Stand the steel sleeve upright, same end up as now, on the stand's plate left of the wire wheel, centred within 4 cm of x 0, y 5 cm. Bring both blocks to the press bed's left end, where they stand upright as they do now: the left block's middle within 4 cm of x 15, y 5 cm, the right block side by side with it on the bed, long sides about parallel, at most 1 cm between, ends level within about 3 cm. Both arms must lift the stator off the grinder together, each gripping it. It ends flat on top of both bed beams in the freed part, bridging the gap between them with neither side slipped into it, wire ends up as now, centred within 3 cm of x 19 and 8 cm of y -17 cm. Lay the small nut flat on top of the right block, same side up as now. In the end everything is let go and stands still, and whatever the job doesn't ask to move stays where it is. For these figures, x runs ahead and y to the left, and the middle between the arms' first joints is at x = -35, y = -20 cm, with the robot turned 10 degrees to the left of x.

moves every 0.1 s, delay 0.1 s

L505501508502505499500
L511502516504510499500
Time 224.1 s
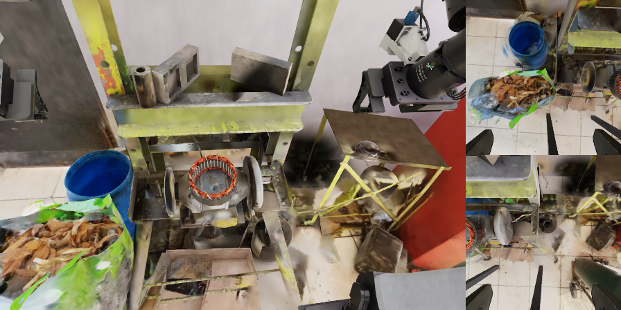C549 R566570343495590542599499515092 L418566321490587548598500521092

L518502526506516498493
L525503532507521497493
L528503535508524496493
L530503534508525496500
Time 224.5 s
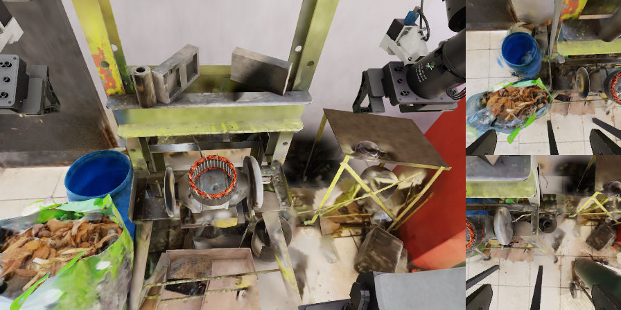C549 R566570343495590542599499515092 L421567330497584554600499509085

L531503534508526496495
L532502533509526496500
L532502533509526496494
L533502533509527496495
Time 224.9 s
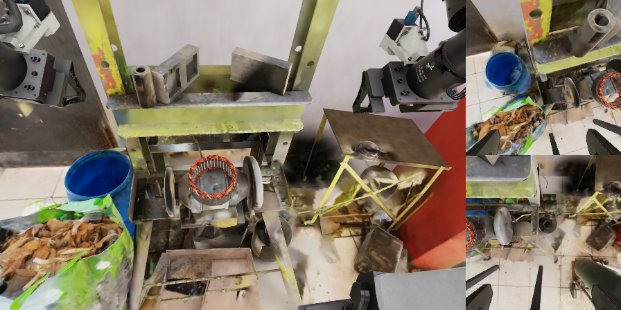C549 R566570343495590542599499515092 L427569340510580560599496489080

L533501533509527496494
L532499532510526496500
L525493523509520497500
L523488521510518497500
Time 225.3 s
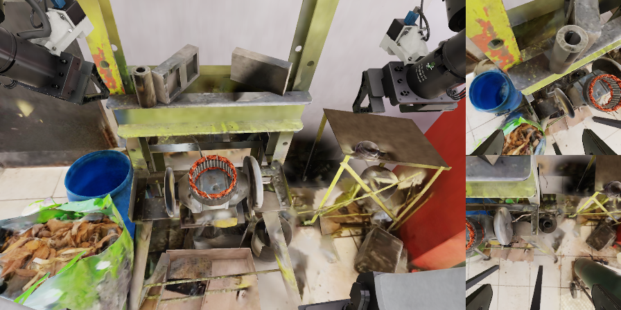C549 R566570343495590542599499515092 L435574351528576559593493464073

L522483521511517498500
L521484522511517498500
L519486518510515498500
L517486516510513498493
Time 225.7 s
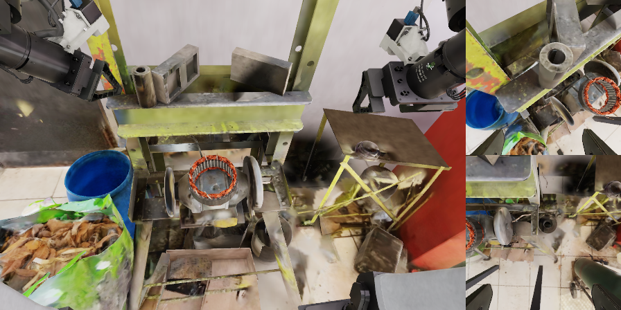C549 R566570343495590542599499515092 L440574357537572558587494452073

L515484514509511498493
L515484513508510498500
L514485512508510498500
L514486512508510498500
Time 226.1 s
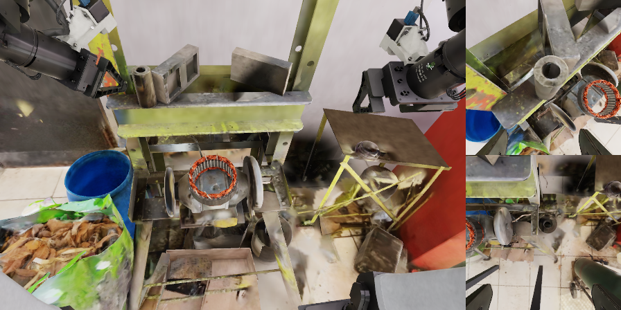C549 R566570343495590542599499515092 L442574360542570557584494445066

L513486512508509498500
L511485510507508498500
L510485508507506499500
L509485506506505499500
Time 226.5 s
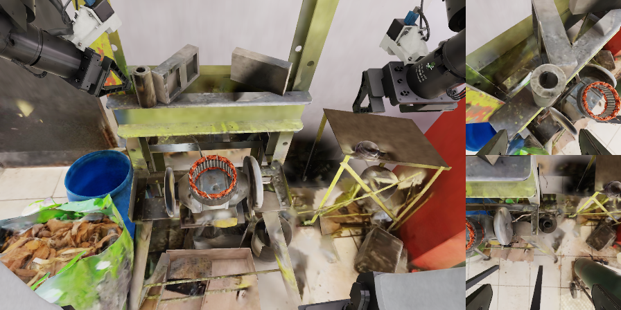C549 R566570343495590542599499515092 L444574362546568557581495441066

L508486505506504499500
L507486505506504499500
L507486504505504499500
L507486504505504499500
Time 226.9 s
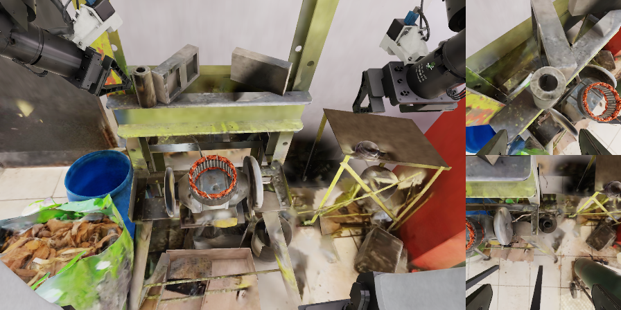C549 R566570343495590542599499515092 L444574363546568557580495441066

L507486504505504499500
L507487504505504499500
L507487504505504499500
L507487504505504499500
L507487504505504498500
L507487504504504498500
L507489503504503499500
L506492502503503499500
